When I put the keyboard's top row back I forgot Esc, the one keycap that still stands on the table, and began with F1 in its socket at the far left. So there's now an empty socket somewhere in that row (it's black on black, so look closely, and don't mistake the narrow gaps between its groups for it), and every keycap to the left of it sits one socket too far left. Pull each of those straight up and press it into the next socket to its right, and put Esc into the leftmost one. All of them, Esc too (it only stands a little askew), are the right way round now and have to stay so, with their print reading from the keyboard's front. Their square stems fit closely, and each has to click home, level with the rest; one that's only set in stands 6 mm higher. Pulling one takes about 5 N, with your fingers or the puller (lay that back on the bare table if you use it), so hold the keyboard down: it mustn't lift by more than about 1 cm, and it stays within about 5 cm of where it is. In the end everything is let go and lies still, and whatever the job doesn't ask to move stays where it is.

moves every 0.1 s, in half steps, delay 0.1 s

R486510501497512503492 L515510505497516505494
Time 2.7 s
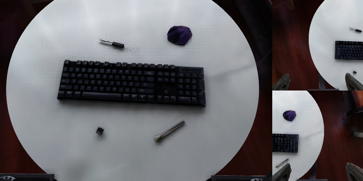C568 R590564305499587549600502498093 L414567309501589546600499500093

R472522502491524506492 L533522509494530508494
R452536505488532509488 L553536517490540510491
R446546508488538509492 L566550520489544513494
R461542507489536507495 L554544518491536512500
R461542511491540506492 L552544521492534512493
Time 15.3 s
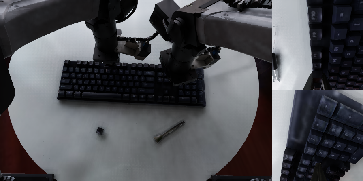C568 R530633312501600500529500404000 L486634326499600500493500400015

R497552503 L500496502
R497552505 L498496502
R497552505 L498496502
R497552505 L498496502
R497552503 L498496502
R497552503 L498496502
R497552503 L498496502
R497552503 L498496502
R497552505 L498496502
R497552505 L498496502
R497552505
R497552503
R497552503
R497552503
R497552503 L500498500
R497552503 L498500500
R497552505 L498510498498500502490
R497552505 L497516497
R497552505 L497520497497500503490
R497552503 L497524495495500503490
R497552503 L497526495495500503490
R497552503 L496532493493500504490
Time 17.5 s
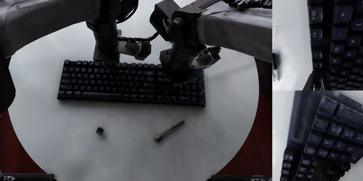C568 R530633312501600500529500404000 L486635326498600500493500400015

R497552505 L494534493493500506490
R497552503 L494536493493500506490
R497552503 L494534493493500506490
R497552505 L494532493493500506490
R497552505 L494532493493500506490
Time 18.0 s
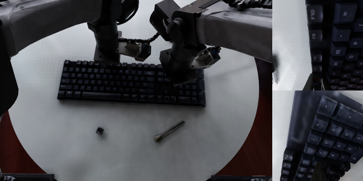C568 R530633312501600500529500404000 L485636326497600499493499400015

R497552503 L494532493493500504490
R497552503 L494532493493500504490
R497552505 L494532491493500504490
R497552505 L496530491495500503490
R497552503 L496522491495500503490
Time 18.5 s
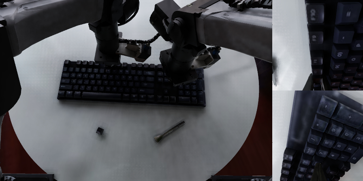C568 R530633312501600500529500404000 L486637326497600498493498400015

R497552503 L494522491495500503490
R497552503 L494528491495500503490
R497552505 L493534489495500503490
R497552505 L493540489495500503490
R497552503 L493540489495500503490
R497552503 L491540488495500503490
R497552503 L491540488495500503490
R497552505 L491538488493500504490
R497552505 L491540488493500504490
R497552503 L491540488493500504490
R497552503 L493538487493500504490
R497552503 L493538487493500504490
R497552505 L493538487493500504490
R497552505 L497518495498500500490
R497552503 L502498500503500495490
R497552503 L502500500503500495514
R497552503 L502500500503500495508
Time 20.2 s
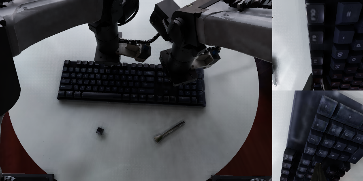C568 R530633312501600500529500404000 L486637326497600499493499400015

R497552503 L502500500502500498506
R497552505
R497552505 L502498502
R499552504 L503498503
R497552503 L503498503
R497552503 L500478502
R497552503 L500458502
R497552505 L498444502
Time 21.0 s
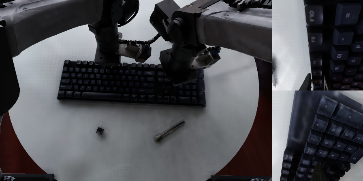C568 R530633312501600500529500404000 L486637326498600499493499400023

R497552503 L495432505
R497552503 L466442506
R497552505 L441454503
R497552505 L443460503
R497552505 L443470501
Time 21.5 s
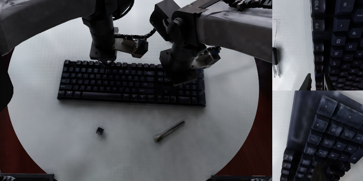C568 R530633312501600500529500404000 L482633327498600499494499400023

R497552503 L455478500503504497500
R497552503 L463482498503506497500
R497552503 L477484505505504497500
R497552505 L492486508507504494500
R497552505 L501492506507504496500
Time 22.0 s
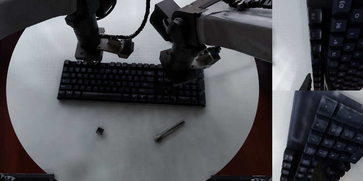C568 R530633312501600500529500404000 L474634327497600498494497400023

R497552503 L503494503505502497500
R497552503 L505490505505502497500
R497552503 L503492503505502497500
R497552505 L502498500
R497552505 L500500498
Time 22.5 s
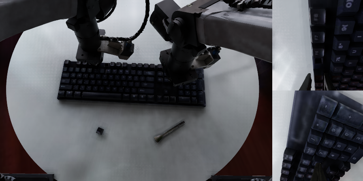C568 R530633312501600500529500404000 L474636327498600499494499400023

R497552505 L500498500
R497552503 L502492502
R497552503 L502492500
R497552503 L502492500
R497552505 L500492500
